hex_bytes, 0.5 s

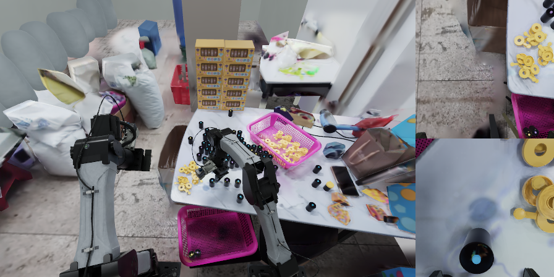R 23 780 475, -23 96 -18, -62 0 79, 63. L -246 529 379, 1 87 50, 100 0 -2, 92. Camera 846, 0 74 68, 100 0 0

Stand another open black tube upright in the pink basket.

8167DB82D8008008004F6800800800800800800000
